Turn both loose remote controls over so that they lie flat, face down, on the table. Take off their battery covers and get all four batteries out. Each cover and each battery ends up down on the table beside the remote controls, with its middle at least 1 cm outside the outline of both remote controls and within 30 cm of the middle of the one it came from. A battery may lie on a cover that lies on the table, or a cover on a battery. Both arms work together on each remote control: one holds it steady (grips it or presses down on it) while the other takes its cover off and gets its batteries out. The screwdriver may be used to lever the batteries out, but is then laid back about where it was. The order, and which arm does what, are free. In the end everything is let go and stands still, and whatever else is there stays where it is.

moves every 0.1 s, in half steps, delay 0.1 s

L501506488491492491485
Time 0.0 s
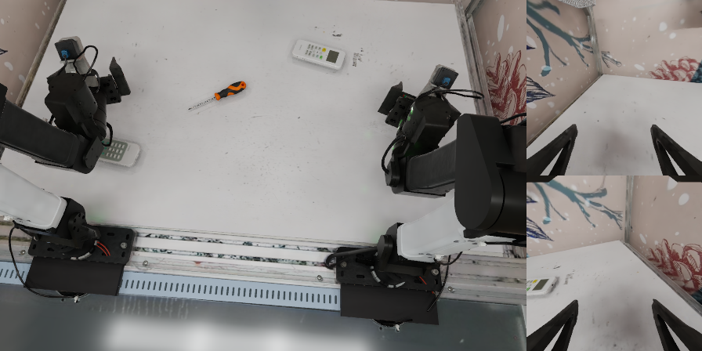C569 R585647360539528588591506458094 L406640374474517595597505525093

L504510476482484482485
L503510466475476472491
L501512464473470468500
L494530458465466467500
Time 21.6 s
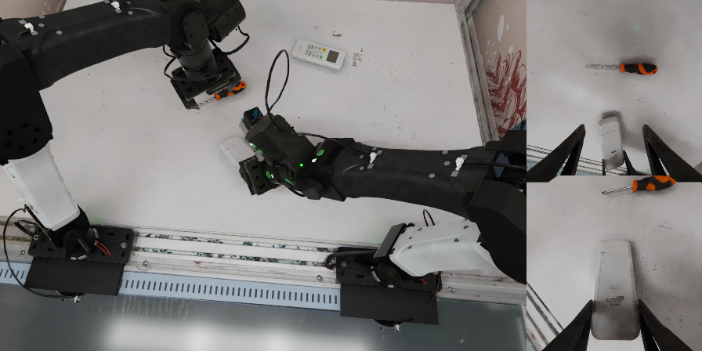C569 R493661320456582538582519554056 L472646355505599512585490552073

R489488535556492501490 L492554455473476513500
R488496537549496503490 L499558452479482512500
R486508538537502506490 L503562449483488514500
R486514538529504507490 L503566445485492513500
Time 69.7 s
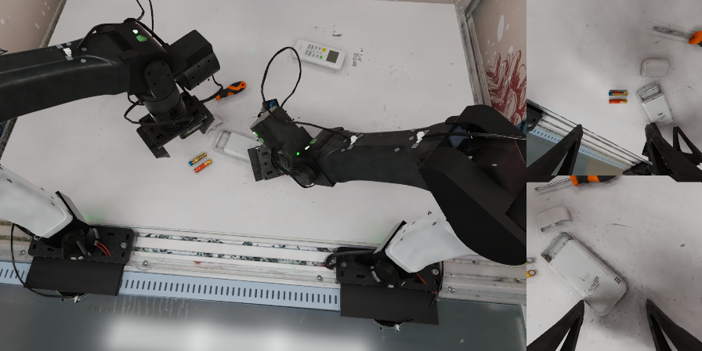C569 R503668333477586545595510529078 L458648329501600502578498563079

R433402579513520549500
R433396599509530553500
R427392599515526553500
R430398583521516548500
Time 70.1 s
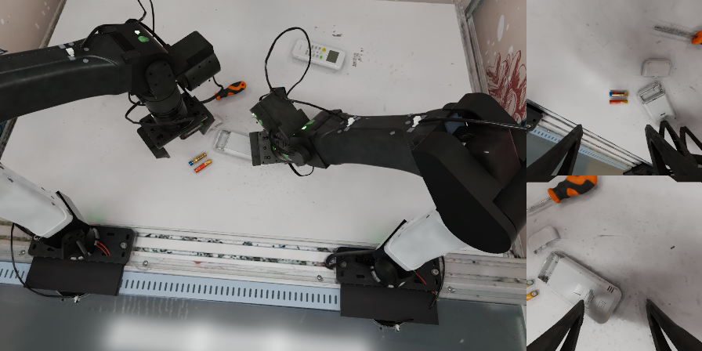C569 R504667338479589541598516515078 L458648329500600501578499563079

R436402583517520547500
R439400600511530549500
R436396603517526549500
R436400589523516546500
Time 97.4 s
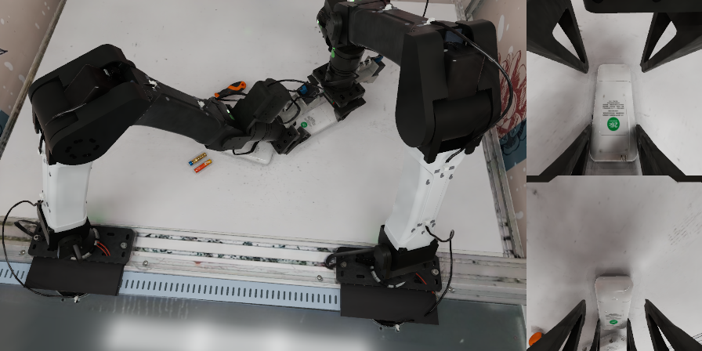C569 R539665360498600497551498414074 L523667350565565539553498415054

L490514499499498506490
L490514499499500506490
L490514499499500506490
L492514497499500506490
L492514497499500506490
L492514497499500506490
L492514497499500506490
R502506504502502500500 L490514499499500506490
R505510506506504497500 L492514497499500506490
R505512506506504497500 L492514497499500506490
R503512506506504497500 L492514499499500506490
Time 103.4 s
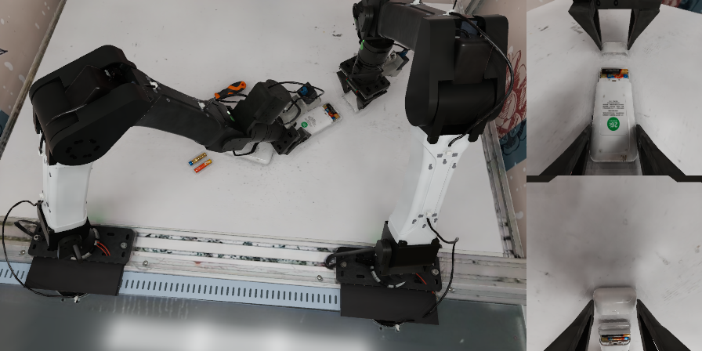C569 R555671369499600498548499413053 L523667350565564540553500415054

L492512499
L492512499
L492512499
L492512499
L492512499496500504490
L492512499496500504490
R498498500502500500514 L492512499
R498500500500500500514 L492512499
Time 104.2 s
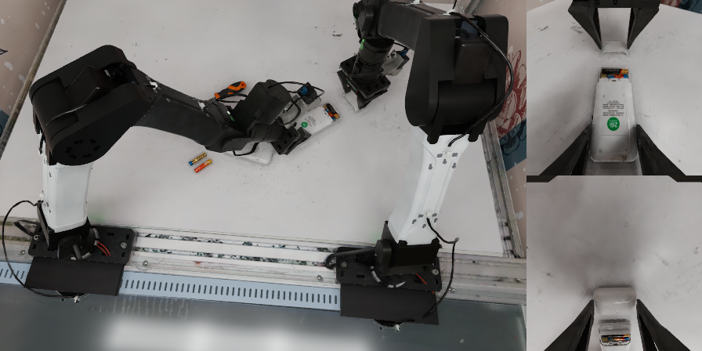C569 R556671370499600499549499413055 L523667350565564540553500415054

R498500500500500500509 L492512499
L492512499496500504490
L492512499496500504490
L492512499
R500482500 L492512499495500507490
R500466500 L492512499493500507490
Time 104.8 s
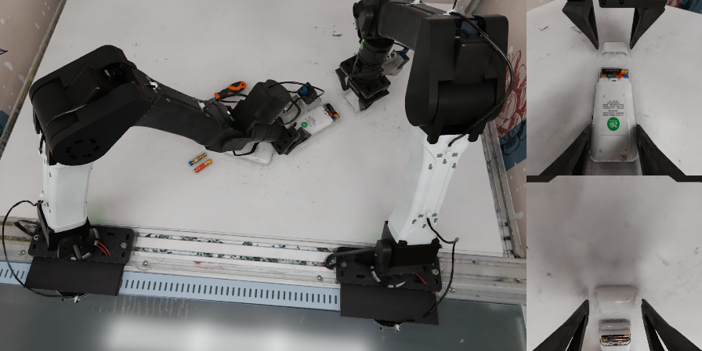C569 R556671370499600499549500413066 L523667350565564540553500415054

R496454496 L492512499491500507490
R493450489502500498500 L492514499489500507490
R473464474505500493500 L492514497491500507490
R455472466509500489500 L492514497491500507490
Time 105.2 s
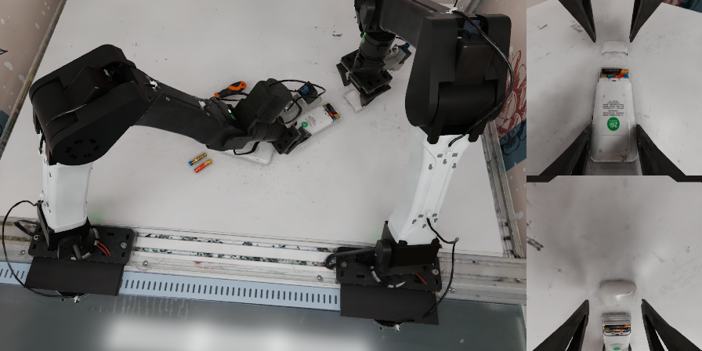C569 R556667370499600499548500413066 L523667350564566540553499415054

R457480470509500491500 L492514497492500505490
R459490474509502493481 L492514497492500505490
R470498479509506493481 L492514497492500505490
R478498478509506493490 L492514497492500505490
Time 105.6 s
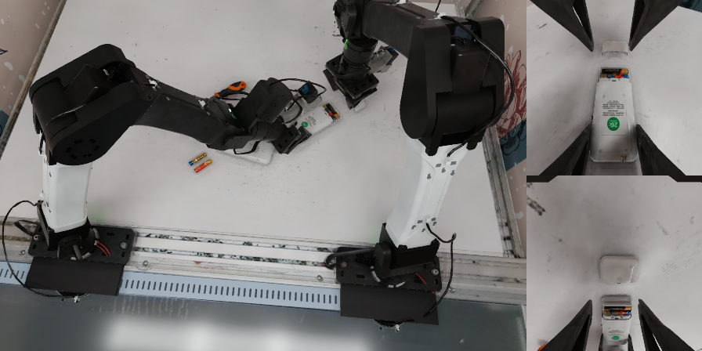C569 R548666366503600502551500414053 L523667350564566539553499415054

R476496480510504495500 L492514497492500505490
R476494484508504497500 L492514497492500505490
R481494488508504497500 L492514497492502505490
R489492491506504497500 L492514497492502505490
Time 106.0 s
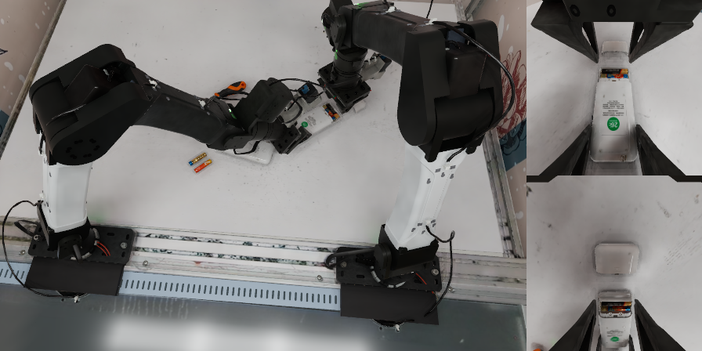C569 R544667363505600503550500413048 L523667350564566539553499415054

R489492487 L492514497492500505490
R489492487 L492514497492500505490
R486494483 L492514497492500505490
R486494483 L492514497493502507490
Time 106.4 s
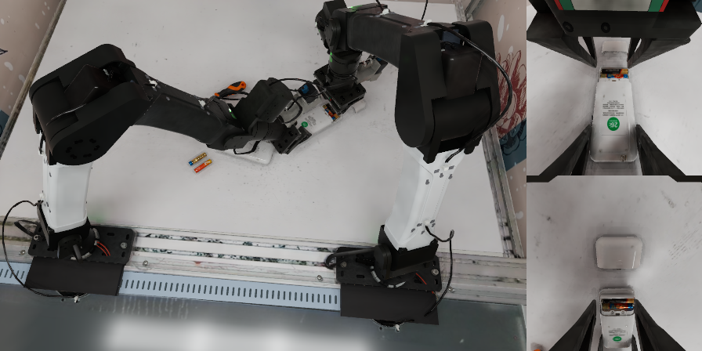C569 R542668363506600504549500413048 L523667350564566539553499415054

R490494485 L492514497493502507490
R495492488 L492514497492500505490
R499490490 L492514497492500505490
R499488492 L492514497494500505490
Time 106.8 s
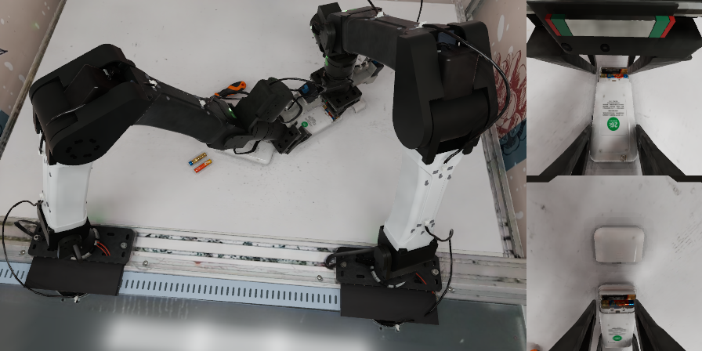C569 R540668362506600504549500413048 L523667350564566539553499415054

R501488492 L492514497494502505490
R499488490 L492514497494500505490
R501488492 L492514497494500505490
R499490494 L492514497492500505490
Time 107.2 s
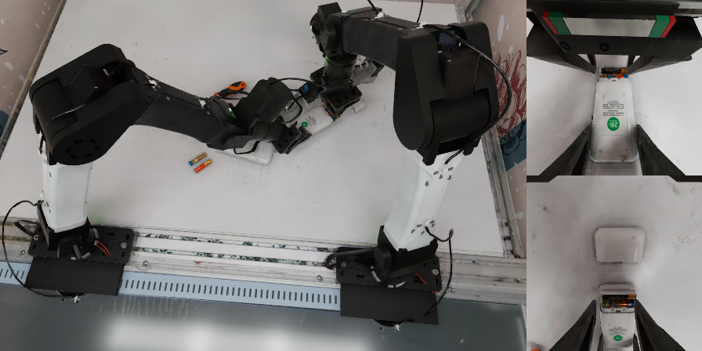C569 R540668362506600505548501413048 L523667350564566539553499415054

R500496496 L492514497492500505490
R502502496 L492514497494500505490
R502504496 L492514497494502505490
L492514497494502505490
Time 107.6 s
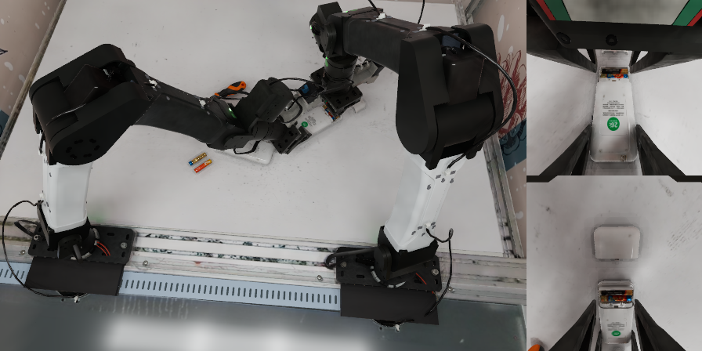C569 R540667361507600506548502412048 L523667350564566539553499415054

L492514497492500505490
L492514497492500505490
L492514497492500505490
R502502502 L492514497494500505490
R502504502 L492514497494502505490
R502506502 L492514497494502505490
R502508500 L492514497492500505490
R502510498496500500500 L492514497492500505490
R502510500 L492514497494500505490
R502512500 L492514497494500505490
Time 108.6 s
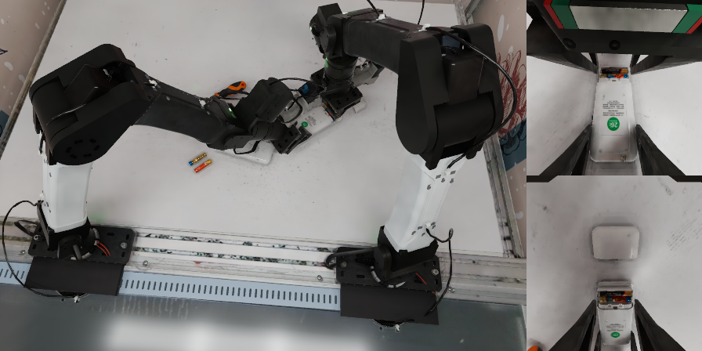C569 R540667360507600505548501412048 L523667350564566539553499415054

R502512500 L492514497494502505490
R502514500496500498500 L492514497494500505490
R504516498 L492514497492500505490
R504518498494500499500 L492514497494500505490
R502518498 L492514497494500505490
R504518498 L492514497494500505490
R502518498 L492514497494500505490
R502518500 L492514497494500505490
R502518500 L492514497494500505490
R502516500 L492514497492500505490
R502510502 L492514497492500505490
R500504502 L492514497494500505490
R500504502 L492514497494502505490
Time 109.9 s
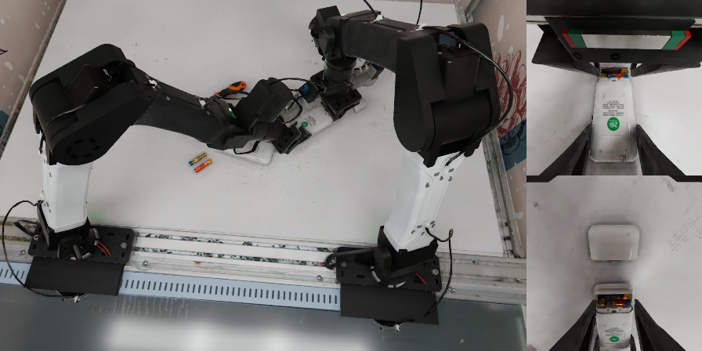C569 R540669360507600504548500412048 L523667350564566539553499415054

R498504502 L492514497494502505490
R498504502 L492514497494500505490
R500504500 L492514497494500505490
R500504500 L492514497494502505490
R500504500 L492514497494502505490
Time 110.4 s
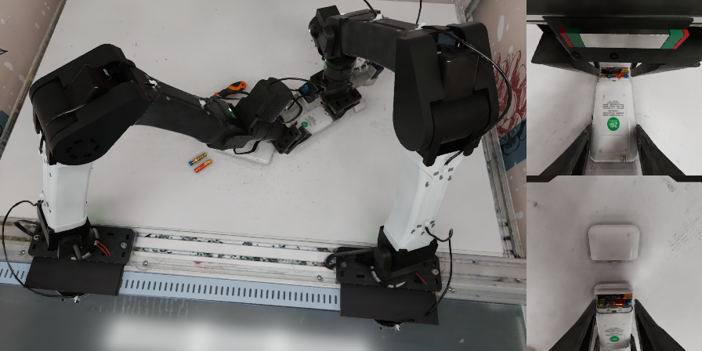C569 R540669360507600503548499412048 L523667350564566539553498415054

R500504498 L492514497494502505490
R500504500 L492514497494502505490
L492514497494502505490
R500504498500500500489 L492514497494502505490
R500504498500500500489 L492514497494502505490
R500504498498500500493 L492514497494502505490
R502504496498500500495 L492514497494502505490
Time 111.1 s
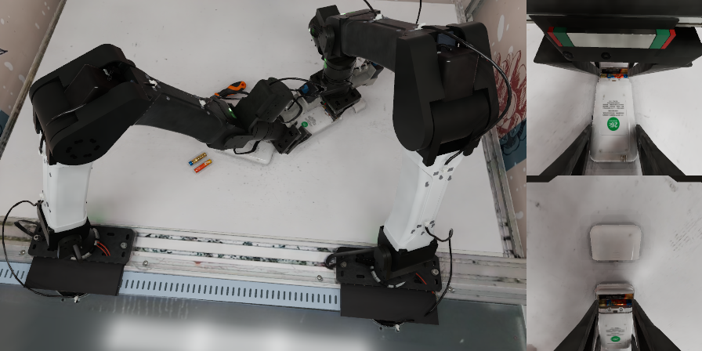C569 R540669361507600504548500412042 L523667350564566539553498415054

R502504496498500500495 L492514497494502505490
R500504496498500500495 L492514497494502505490
R500504496498500500505 L492514497494502505490
R500504496 L492514497494502505490
R501506494 L492514497494502505490
R501504494 L492514497494502505490
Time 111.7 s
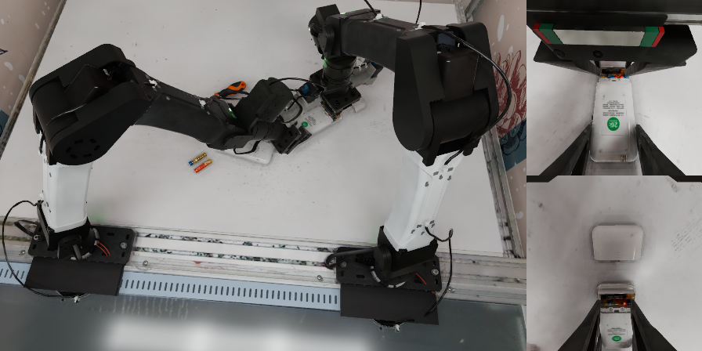C569 R540668361507600504548500412038 L523667350564566539553498415054

R501504494 L492514497494502505490
R501506494 L492514497494502505490
R501506494 L492514497494502505490
R501506494 L492514497494502505490
R501506494 L492514497494502505490
R501506494 L492514497494502505490
R501504494 L492514497494502505490
R501504494 L492514497494502505490
R501504494 L492514497494502505490
R501498494 L492514497494502505490
R501490494 L492514497494502505490
R501486494498500500514 L492514497494502505490
R500480496500500500510 L492514497494502505490
R500482498502500502505 L492514497494502505490
R500478500504500502500 L492514497494502505490
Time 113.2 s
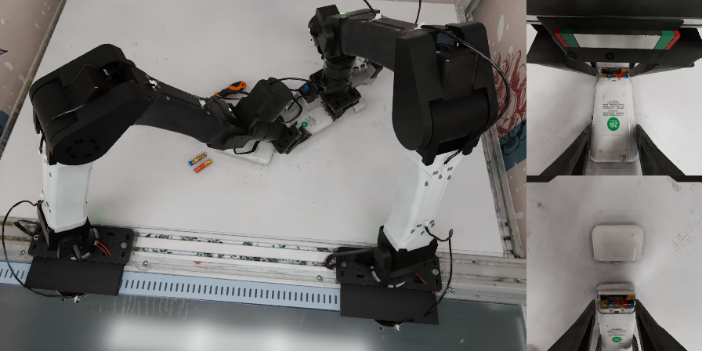C569 R540669361507600504548500412049 L523667350564566539553498415054

R500478502506498503500 L492514497494502505490
R498478504509498505500 L492514497494502505490
R498478502509498505500 L492514497494502505490
R500478500508500503500 L492514497494502505490
R500478502506500503500 L492514497494502505490
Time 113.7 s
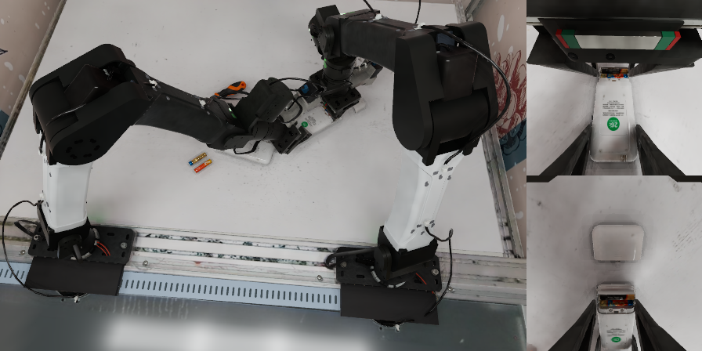C569 R540669361507600504549500413048 L523667350564566539553498415054

R500478500506500503500 L492514497494502505490
R500478500506500503500 L492514497494502505490
R500480500506500503500 L492514497494502505490
R498480502 L492514497494502505490
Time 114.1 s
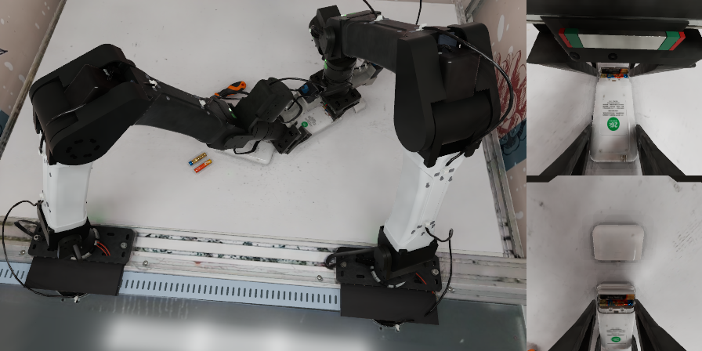C569 R540669361506600505549502413048 L523667350564566539553498415054

R498482504 L492514497494502505490
R498486502 L492514497494502505490
R498492502 L492514497494502505490
R498496502 L492514497494502505490
